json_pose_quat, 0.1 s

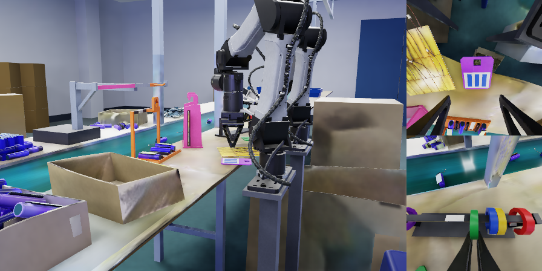R 257 -424 61, 77 -21 -60, -27 -96 -1, 10. L 150 70 65, 0 -1 -100, -30 95 -1, 84. Camera -165 1025 258, 39 -90 -18, -92 -39 0
{"right": {"position": [0.257, -0.424, 0.061], "rotation": [0.057, 0.886, -0.122, 0.444], "gripper": 0.010}, "left": {"position": [0.150, 0.070, 0.065], "rotation": [0.002, 0.154, -0.988, 0.004], "gripper": 0.084}}

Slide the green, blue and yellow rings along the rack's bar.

{"right": {"position": [0.259, -0.426, 0.065], "rotation": [0.060, 0.882, -0.120, 0.453], "gripper": 0.000}, "left": {"position": [0.150, 0.071, 0.065], "gripper": 0.085}}
